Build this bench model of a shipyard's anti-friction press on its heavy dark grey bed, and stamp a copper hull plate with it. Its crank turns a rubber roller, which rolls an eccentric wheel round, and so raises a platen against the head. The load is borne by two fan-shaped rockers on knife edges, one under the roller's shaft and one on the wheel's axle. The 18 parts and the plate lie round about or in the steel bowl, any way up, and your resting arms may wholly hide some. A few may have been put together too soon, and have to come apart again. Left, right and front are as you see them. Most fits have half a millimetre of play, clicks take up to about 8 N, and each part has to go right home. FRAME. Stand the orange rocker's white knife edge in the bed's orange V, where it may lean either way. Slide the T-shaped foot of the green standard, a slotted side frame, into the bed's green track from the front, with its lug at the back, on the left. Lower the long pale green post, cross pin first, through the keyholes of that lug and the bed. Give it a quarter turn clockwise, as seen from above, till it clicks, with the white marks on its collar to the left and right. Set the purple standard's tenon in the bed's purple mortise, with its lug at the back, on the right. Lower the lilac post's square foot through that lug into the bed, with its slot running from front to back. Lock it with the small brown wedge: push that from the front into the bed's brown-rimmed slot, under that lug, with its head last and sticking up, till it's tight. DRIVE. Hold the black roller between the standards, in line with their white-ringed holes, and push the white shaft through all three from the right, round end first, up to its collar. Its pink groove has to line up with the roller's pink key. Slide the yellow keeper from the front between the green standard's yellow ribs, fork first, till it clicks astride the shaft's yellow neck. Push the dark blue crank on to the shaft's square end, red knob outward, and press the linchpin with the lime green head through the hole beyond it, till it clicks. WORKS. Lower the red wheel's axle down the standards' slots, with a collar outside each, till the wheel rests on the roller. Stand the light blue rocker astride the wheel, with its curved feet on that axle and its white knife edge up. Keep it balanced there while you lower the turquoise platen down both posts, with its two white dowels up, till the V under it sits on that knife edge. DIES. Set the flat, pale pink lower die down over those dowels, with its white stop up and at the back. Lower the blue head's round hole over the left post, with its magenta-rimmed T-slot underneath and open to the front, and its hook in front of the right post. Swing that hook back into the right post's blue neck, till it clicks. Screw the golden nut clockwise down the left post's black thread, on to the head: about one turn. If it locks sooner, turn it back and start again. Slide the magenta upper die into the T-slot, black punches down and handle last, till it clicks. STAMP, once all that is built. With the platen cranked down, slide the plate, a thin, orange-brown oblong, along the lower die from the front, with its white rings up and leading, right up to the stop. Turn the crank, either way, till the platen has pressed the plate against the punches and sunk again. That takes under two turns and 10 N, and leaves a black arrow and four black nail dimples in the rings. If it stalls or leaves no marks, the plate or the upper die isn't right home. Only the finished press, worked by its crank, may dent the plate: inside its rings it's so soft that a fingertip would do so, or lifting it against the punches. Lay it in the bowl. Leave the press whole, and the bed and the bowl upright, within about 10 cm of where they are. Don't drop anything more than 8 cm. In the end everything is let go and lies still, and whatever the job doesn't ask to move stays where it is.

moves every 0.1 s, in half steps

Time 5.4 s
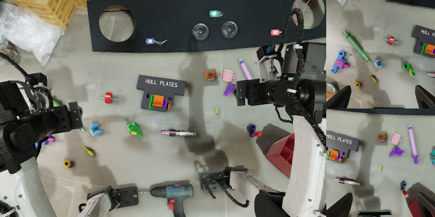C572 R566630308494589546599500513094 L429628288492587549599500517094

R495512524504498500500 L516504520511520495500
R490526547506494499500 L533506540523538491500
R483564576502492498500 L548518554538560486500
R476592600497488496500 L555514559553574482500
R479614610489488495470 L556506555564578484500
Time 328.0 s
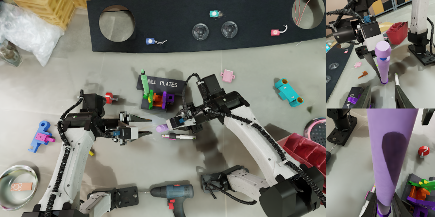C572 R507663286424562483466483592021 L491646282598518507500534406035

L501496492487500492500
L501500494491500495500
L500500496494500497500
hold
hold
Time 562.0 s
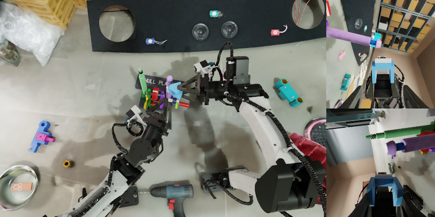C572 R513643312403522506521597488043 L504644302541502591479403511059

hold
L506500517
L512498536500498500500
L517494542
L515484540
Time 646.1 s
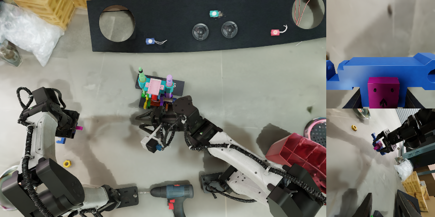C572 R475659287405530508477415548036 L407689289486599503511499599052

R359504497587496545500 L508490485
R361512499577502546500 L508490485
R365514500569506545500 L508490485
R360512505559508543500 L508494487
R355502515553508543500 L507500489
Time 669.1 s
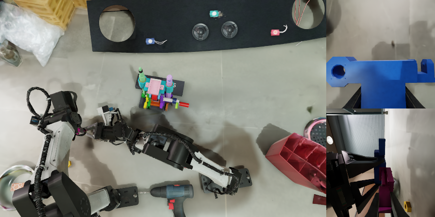C572 R417686286400498507498600501016 L399685287445583502506501600052

R504498502 L503496506499508492490
R502496500 L509500509499510490490
R498486496 L515502512500512486490
R497480494 L515504512500512486490
R497478494 L513504512500510486490
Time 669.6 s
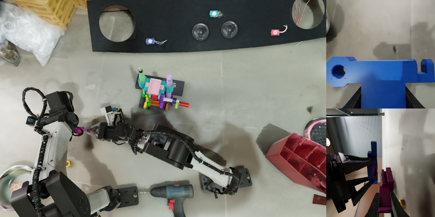C572 R419689287400501508501600499016 L397685286443582501505502600052

R498472496 L512506514500510486490
R498468496 L512506514502510486490
R498464496503502506490 L512504514502510486490
R498460496503502506490 L512504514502510484490
R497454496503500508490 L512504516502512484490
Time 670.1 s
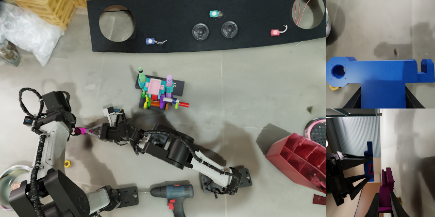C572 R421692287400503509503600499016 L394684286443582500505503600052

R497454496503500506490 L512506516502512484490
R496452498503502508490 L514506516502512484490
R495450495505502509490 L520508517504510484490
R493446495505500509490 L522506519504510484490
R488444497505500509490 L526506517504512484490
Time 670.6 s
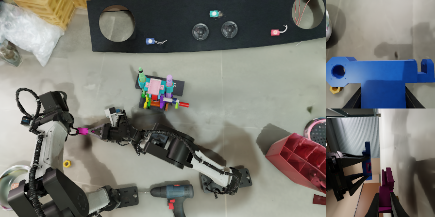C572 R422693287401504509504600498016 L392684286443582500505503600052

R488444497505500511490 L526506517504512484490
R488444497505500511490 L526506517504512484490
R488444497505500511490 L526508517504510482490
R488448497505500509490 L526508515504510482490
R490462497503500506490 L525508511502508484490
R492482497 L522510505499506488490
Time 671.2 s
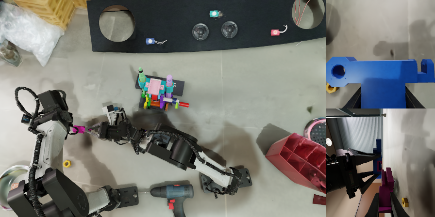C572 R421686287400499509499600500016 L394684288446584504507501600052

R494500499 L516508498499504490490
R494506499 L510506497499502494490
R496506500 L506504497
R496506500 L502500496
R496508498
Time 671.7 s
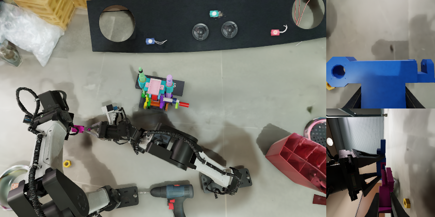C572 R421685287400498509498600501016 L395685288449586504509501600052

R498510498
R498512498
R500512498
R500512500
R500512502
R500512502
R519508490507498491490
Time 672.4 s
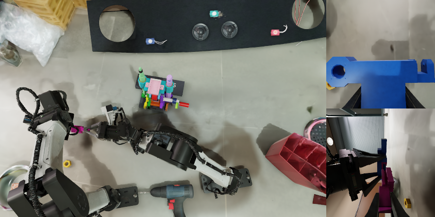C572 R420684287400498509498600501016 L395685288449586504509501600052

R539502479518496486490
R581490464531490476490
R614464454542486471490
R634434456552478468490
R644428461557474465490
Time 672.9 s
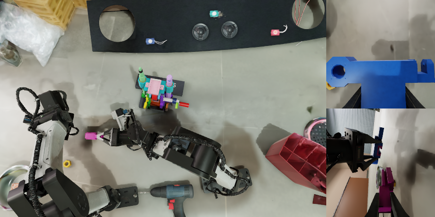C572 R438680280401515506515596521016 L395685288449586504509501600052

R653442470559470461490 L521486492492510497490
R661466469558466453490 L544472487485522492490
R665478468556462452490 L579438496483544488490
R667484466552460452490 L604406509486560486490
R667482470550460456490 L620388525492574485490
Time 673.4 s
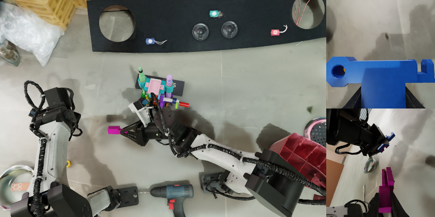C572 R467660281405530504526574562015 L406676289453588508530507595052

R665482472547460459490 L625388531492582483490
R655474483545464465490 L628402528488588482490
R644452491545466475490 L628412528488590484490
R637442503544472483490 L628420528490590485490
R634440508542478489490 L627420530492592487490
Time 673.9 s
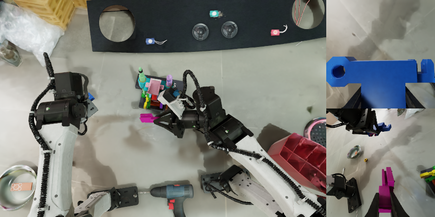C572 R496646289411543512531541586016 L429655298468591528575505566052

R631446516539486493490 L627424532494592487490
R626446523537492496490 L629430534495592489490
R621450533536496500490 L633446536493592491490
R616450542536500502490 L634456539493594491490
R612466554532502504490 L640462543495594491490
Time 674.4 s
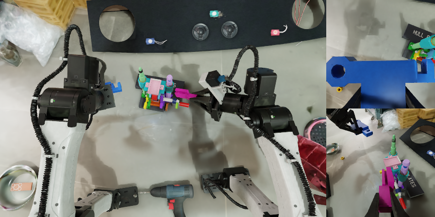C572 R525634305416542535542509590016 L452639306490591541599504516052

R609480564526506505490 L642460543497594492490
R592494558519504508490 L651462551501590492490
R576500552513502510490 L659466554503588492490
R548502532505498513490 L648482556505574491490
R532502520500498514490 L636494557505562491490
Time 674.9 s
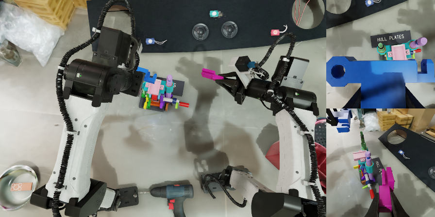C572 R544635319422541548551496586016 L476630316510589544595504469052

R508498501496496516490 L595512544503540490490
R497492492496494516490 L568522535503526490490
R493490489496494516490 L542526519501516490490
R493490489496494516490 L532528518501510488490
R493490489494494517490 L530522516503510488490
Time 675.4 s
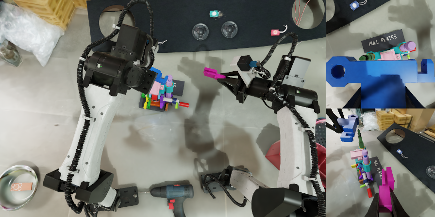C572 R546636321423540549552495586016 L485636320515591539590504456052

R493490489494494517490 L529510514506508487490
R493490489494494515490 L529496514510508485490
R491492489495496511490 L529490512512508485490
R493494491497496508490 L527490507510508485490
R495496493 L525492507508508487490
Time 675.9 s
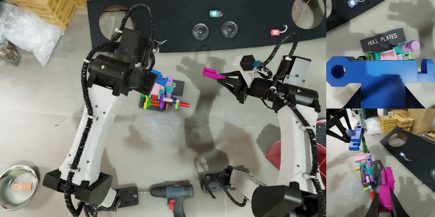C572 R545635320419536546550500587016 L485639320515591539590504456052

R498500496 L527492507506508487490
L527492507506508487490
L525492507506508487490
L525492507506508487490
L525492507506508487490
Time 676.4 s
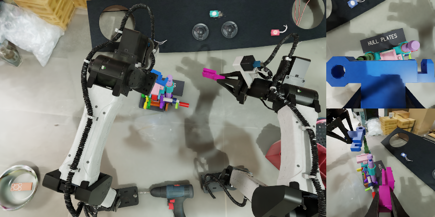C572 R545634319418535546549501587016 L485639320516590540590504456052

L528492505506508487490
L524492505505508489490
L518492502503506490490
L512492501503504494490
L508492501
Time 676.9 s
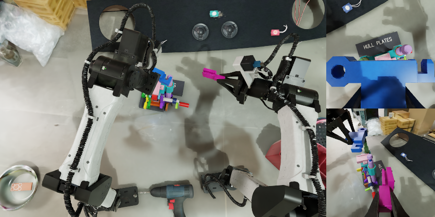C572 R545634319418535546549501587016 L488639321522589540588500453052

L502494500
L500494502
L498494502
L496496502
L496496502
L496496502
L496496502
L496496502
L498496502
L498496502
L498496502
L498498502
L498498504
L498500504
L496502503502500498490
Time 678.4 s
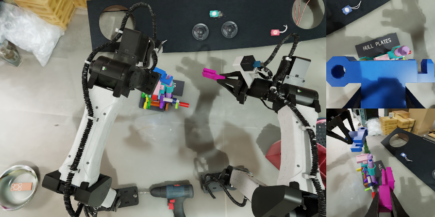C572 R545634319418535546549501587016 L489638321522589541588500453052

L496504502
L496506502
L498514500
L498522500
L500528500
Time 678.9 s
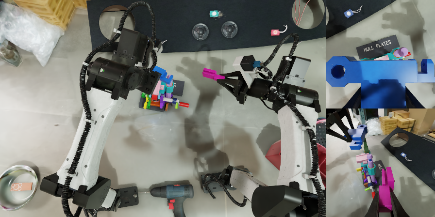C572 R545635319419536546549501587016 L489637321523587543588500452052

L500528500
L500526500
L500524500
L498522500
L498522498
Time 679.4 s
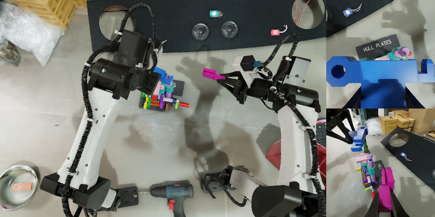C572 R545635319419536546549501587016 L489639321523587543588500452052

L498524498
L498524498
L500524500
L500524500
L500526500
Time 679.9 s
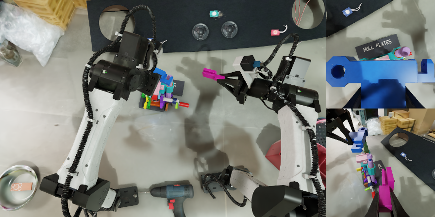C572 R545635319419536546549501587016 L489640321523587543588500452052

L498526498
L498526498
L498524498
L500524500
L500524500
